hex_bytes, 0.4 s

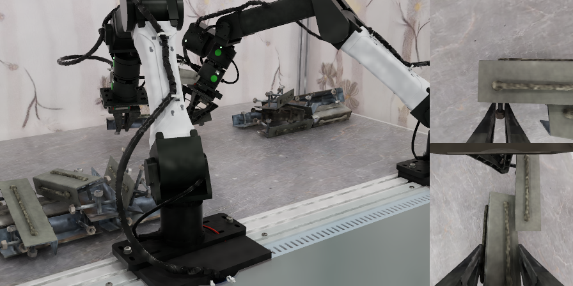R -69 329 1254, -50 85 -18, -40 -5 91, 56. L -216 339 1196, -16 93 33, 93 4 36, 14. Camera 401, 0 30 95, 100 0 0

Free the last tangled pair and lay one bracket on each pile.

8067BF7A171D8B580CD7A80480F7F076D74D766FFF
